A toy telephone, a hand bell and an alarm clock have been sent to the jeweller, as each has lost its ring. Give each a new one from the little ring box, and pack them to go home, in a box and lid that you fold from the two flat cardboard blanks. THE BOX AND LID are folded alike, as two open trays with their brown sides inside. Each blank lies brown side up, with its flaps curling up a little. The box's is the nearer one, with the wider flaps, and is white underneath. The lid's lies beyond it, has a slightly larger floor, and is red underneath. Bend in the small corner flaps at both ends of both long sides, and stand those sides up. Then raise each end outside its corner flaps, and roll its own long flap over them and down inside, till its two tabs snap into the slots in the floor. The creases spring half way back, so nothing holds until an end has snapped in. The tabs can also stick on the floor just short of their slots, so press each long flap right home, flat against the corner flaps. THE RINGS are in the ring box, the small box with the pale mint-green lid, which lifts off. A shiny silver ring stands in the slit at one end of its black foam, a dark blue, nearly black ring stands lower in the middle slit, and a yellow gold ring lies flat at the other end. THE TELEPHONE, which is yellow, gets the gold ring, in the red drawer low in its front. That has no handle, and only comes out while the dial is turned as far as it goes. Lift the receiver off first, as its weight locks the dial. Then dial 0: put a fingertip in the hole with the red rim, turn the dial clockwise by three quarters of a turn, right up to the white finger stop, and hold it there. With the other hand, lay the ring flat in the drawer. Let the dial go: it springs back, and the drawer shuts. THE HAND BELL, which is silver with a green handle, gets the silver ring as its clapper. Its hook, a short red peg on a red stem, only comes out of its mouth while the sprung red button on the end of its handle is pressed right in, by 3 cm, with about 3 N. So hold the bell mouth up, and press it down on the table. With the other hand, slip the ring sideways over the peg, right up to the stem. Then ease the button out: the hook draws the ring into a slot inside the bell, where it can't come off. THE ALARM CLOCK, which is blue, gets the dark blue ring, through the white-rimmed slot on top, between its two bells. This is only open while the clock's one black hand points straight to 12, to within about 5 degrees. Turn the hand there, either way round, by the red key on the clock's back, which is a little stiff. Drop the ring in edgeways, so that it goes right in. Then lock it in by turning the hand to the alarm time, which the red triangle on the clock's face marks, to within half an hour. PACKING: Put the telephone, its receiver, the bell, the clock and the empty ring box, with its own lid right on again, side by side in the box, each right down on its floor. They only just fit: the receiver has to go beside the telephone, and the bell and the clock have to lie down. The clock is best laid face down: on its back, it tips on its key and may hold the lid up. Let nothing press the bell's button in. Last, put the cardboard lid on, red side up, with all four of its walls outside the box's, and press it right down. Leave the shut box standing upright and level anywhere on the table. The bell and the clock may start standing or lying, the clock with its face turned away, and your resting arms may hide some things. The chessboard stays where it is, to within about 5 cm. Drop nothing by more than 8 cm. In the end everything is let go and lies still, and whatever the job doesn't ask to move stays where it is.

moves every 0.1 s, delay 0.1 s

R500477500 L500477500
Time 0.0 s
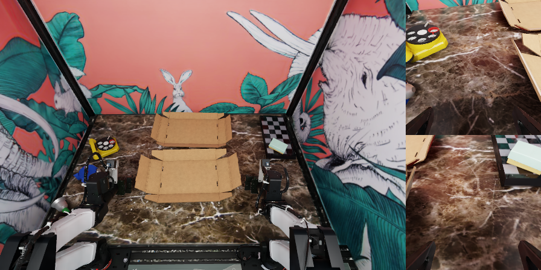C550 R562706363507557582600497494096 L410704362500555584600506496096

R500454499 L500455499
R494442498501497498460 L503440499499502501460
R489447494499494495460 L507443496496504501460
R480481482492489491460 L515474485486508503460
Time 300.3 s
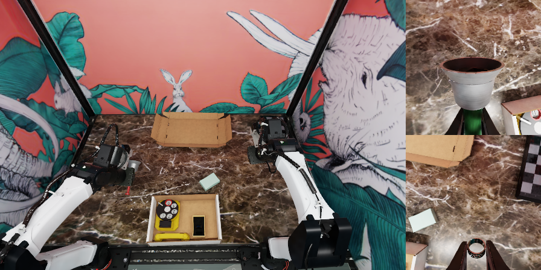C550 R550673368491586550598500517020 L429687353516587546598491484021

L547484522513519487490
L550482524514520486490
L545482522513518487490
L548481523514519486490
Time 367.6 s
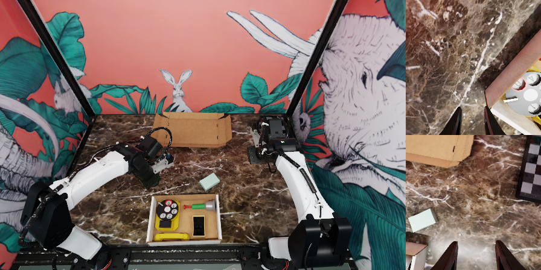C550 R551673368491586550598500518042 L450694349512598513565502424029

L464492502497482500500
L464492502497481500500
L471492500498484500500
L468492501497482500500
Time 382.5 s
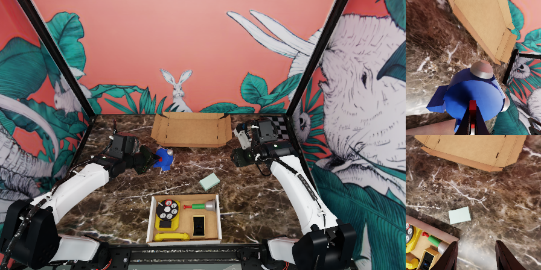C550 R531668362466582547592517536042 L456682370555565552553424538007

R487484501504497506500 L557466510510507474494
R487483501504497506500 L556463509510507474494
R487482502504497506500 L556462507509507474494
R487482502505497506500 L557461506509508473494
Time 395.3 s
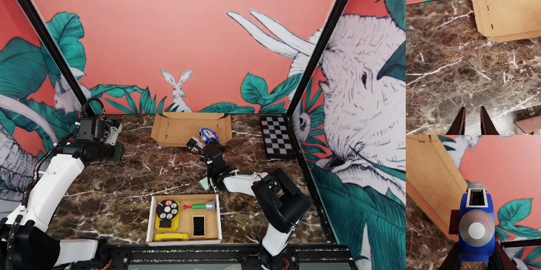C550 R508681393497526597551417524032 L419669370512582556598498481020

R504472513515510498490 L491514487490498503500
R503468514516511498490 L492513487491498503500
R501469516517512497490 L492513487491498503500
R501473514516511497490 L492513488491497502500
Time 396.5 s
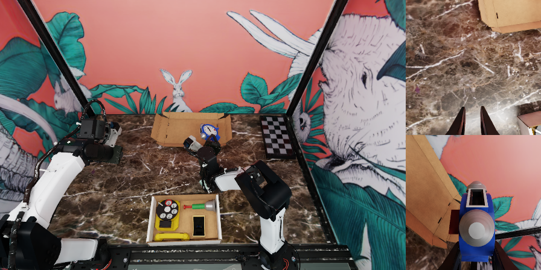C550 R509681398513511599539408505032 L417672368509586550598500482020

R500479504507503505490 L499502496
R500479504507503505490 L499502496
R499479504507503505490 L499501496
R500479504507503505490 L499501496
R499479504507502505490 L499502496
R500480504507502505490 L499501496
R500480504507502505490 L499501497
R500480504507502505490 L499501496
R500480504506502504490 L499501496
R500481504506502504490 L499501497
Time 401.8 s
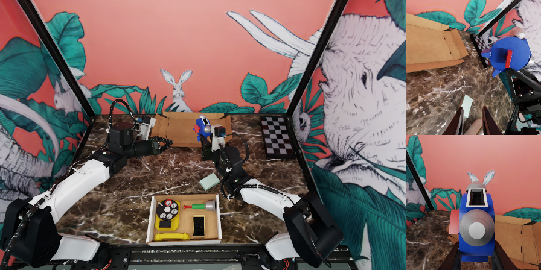C550 R501656380460503592590518539032 L470660374579537550559431458025

R499523491496497503490 L530483503503509487500
R499513495499498503490 L526482504504507489500
R499507497500498502490 L523483506505505492500
R498506497 L523486506505505493500
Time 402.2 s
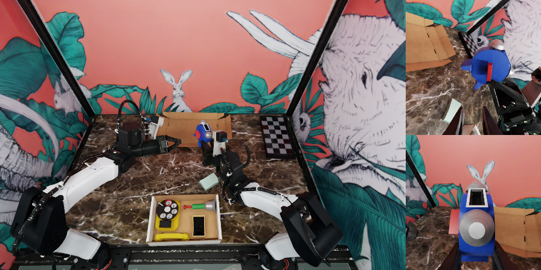C550 R502661379459505591589522539032 L477659375585530544550425456025

R498508497499497500490 L518488504504504495500
R498510497498497500490 L515490505504503496500
R499511497498498500490 L514490505504502496500
R499511497498498500490 L515492506504502496500
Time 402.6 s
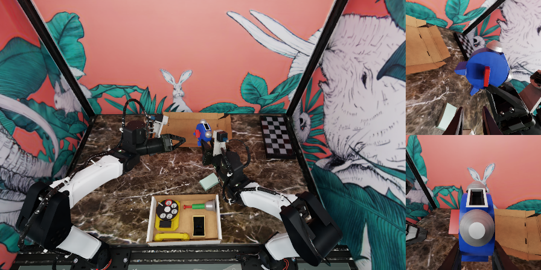C550 R502661379459503591589523539032 L481659376586527542547424454025

R499511497498498499490 L514494506503502497500
R499511497497498499490 L514494507503501497500
R499512497497498499490 L513493507504501497500
R499512497497497499490 L510492505504501497500
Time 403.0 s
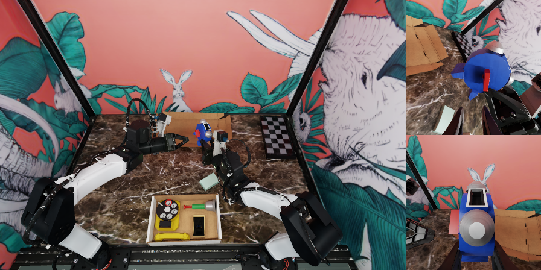C550 R502660379459503591589523539032 L484659377587527541545424454025

R498512497497497499490 L508492505504501498500
R499512497497498499490 L506492504504501498500
R499512497497498499490 L506492504504501498500
R499512497497498499490 L506494503503501498500
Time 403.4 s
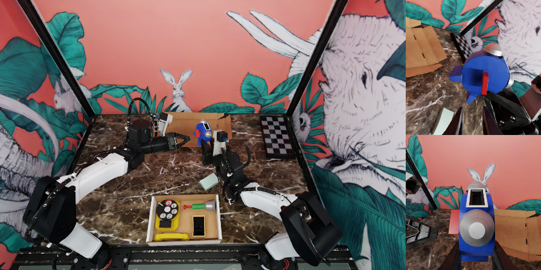C550 R502660379459503591589523540032 L485659378587526542545424453025

R499512497497498499490 L505494503503501498500
R499512497497498499490 L505495503503501498500
R499512497497498499490 L506495503503501498500
R499512497497497499490 L506494503503501498500
R499512497498497499490 L506495503503501498500
R499511497498498499490 L505494503503501498500
R499510498 L506494503503501498500
R500508499 L506494502503501498500
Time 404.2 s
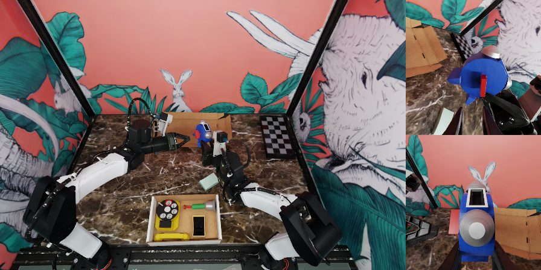C550 R502661378458504591589524540032 L485659378587526542545424453025

R500508498 L506494503503501498500
R500507498 L505494503503501498500
R500507498 L506494502503501498500
R500507498 L506494503503501498500
R500507498 L506494502503501498500
R500507498 L505494502503501498500
R500506499 L505494502503501498500
R499504500 L505494502503501498500
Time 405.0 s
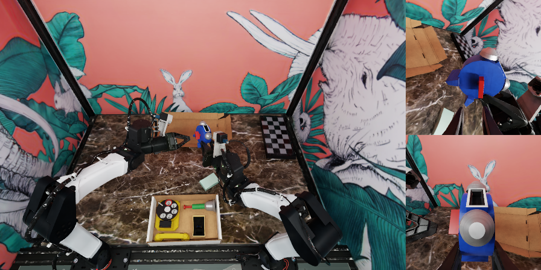C550 R502663378458505591589523540032 L485659378587526542545424454025

R500501500 L505494503503501498500
L506494502503501498500
L505495502503501498500
L505495502503501498500
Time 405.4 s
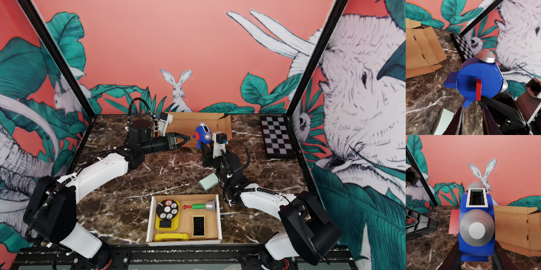C550 R501663378457505590588523541032 L486658378587526542545424453025

L504495502502501498500
L504496502
L504497502
L504497502
L504496502
L504496502
L504496502
L504496502
L504496502
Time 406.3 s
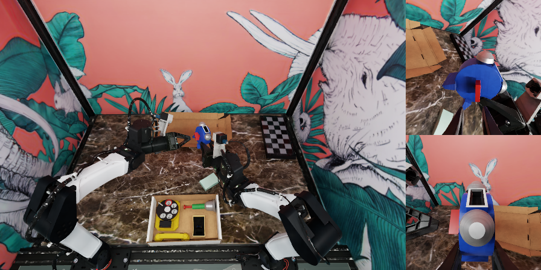C550 R501663378457505590588524541032 L486658378587525542545424453025

L503496501
L502496500
L502497499
L502498499
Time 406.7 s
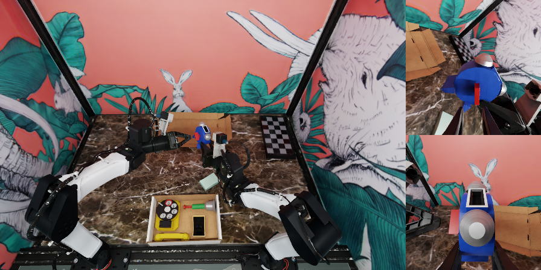C550 R501663378457505590588524541032 L486658379587524542544424452025

L501499498
L501499498
hold
L506500501499500499500
L510501502497500499500
L512502504496499498500
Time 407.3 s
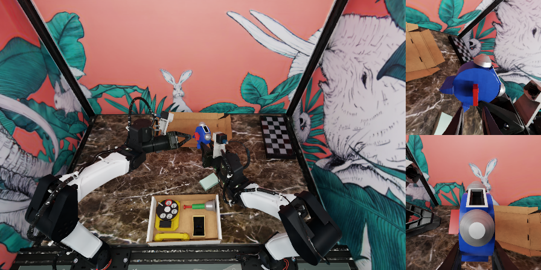C550 R501663378457505590588524541032 L487657379588524542544424452025

L509502504496499498500
L507503505497498499500
L506501505
L507501505
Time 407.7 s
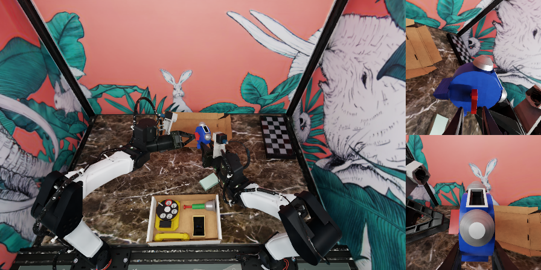C550 R501663378457505590588524541032 L491658380588524541542422455025

L507501505
L504502504
L502501503
L500500502
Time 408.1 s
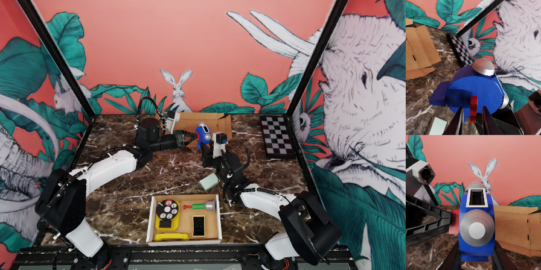C550 R501663378457505590588524541032 L493659381588524541542421455025

hold
hold
L500500501500499500475
L500500501500500500475
L500500501500500500490
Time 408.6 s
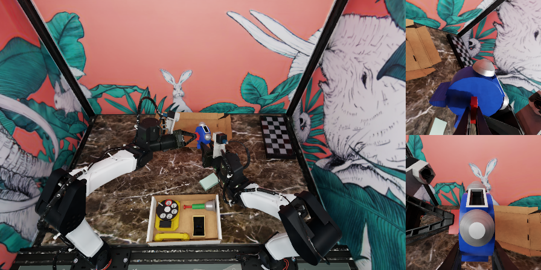C550 R501663378457505590588524541032 L493659381588524542542421455008

L500501501500500500493
L500501501500500500493
L500501501500500500493
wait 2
L499501501512502506493
L499501501524505511493
L499501501534508516493
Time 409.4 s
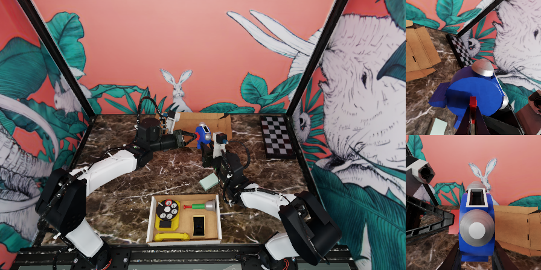C550 R501663378457505590588524541032 L493658381588524541543424452007

L499501501540509519494
L499501501543510520494
L499501501544510521494
L499501501545511521494
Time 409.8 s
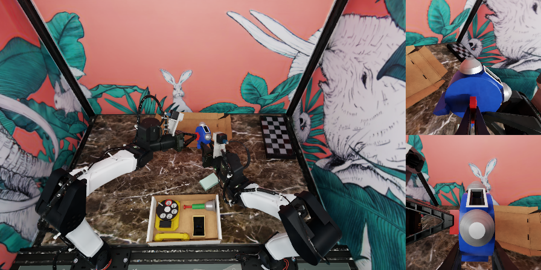C550 R501663378457505590588524541032 L493658381588523542548452426007

L499502501545511522494
L499501501545510522494
L498502501545510522494
L498502501533507516494
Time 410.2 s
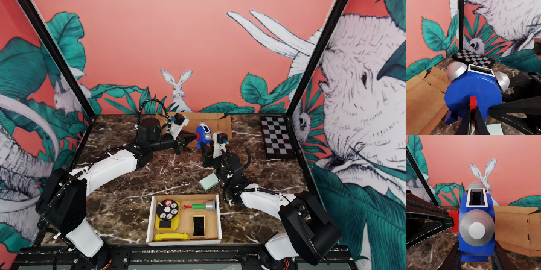C550 R502663378457505590588524541032 L493658381588523541545490411007

L499502500521505511494
L498502501511502506494
L498502501506501504494
L498503501504500503494
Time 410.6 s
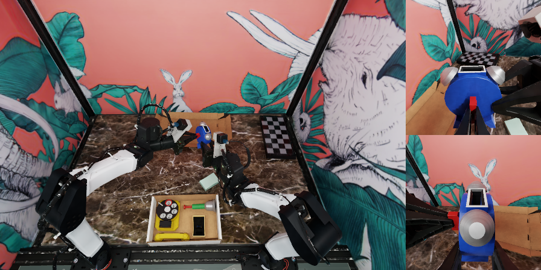C550 R502663378457505590588524541032 L493658381588523541538518409007

L498503501502500502494
L498503501
L498503501
L498503501
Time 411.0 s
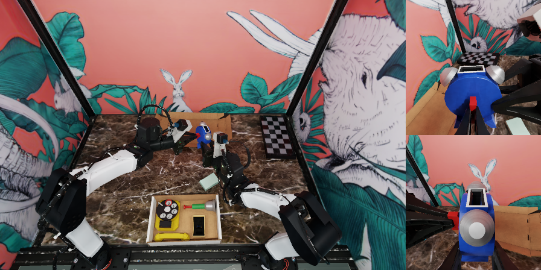C550 R502663378457505590588524541032 L493658381588523541537520409007

L498503501
L498503501
L498503501
L499503500
L499502500500500501524
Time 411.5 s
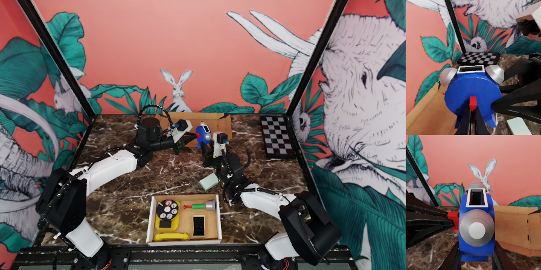C550 R502663378457505590588524541032 L493658381588523541537521409007

L499502500500500500524
L499501500499500500518
L500501499
L492499495
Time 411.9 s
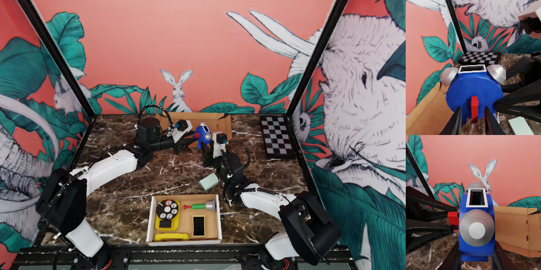C550 R502663378457505590588523541032 L493658381588523542537522410029

L485497492
L483497490
L481494486
L484491484
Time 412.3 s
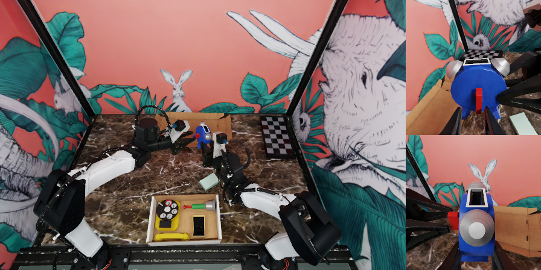C550 R502663378457505590588523541032 L490659381587524544539522411029

L486492483499503499500
L487494484499503499500
L489497485498503500500
L491497486498503500500
